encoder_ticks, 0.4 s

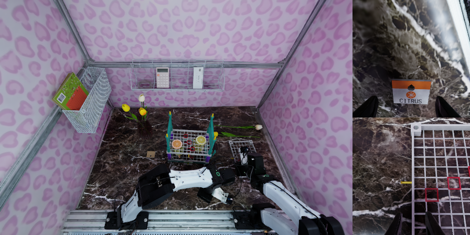R joints 4 59 17 -8 1 2, 260 -286 49, 64 3 -77, 5 -100 0, 28. L joints -73 122 91 -57 -1 49, 122 -87 35, 1 -3 -100, -85 52 -3, 67. Camera -81 59 886, 63 1 -77, 0 -100 -1
2098,2717,2247,1954,2054,2067,28,1220,3433,3087,1395,2039,2601,67

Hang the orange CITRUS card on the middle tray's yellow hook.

2098,2717,2247,1954,2054,2067,28,1218,3450,3061,1424,2035,2598,68
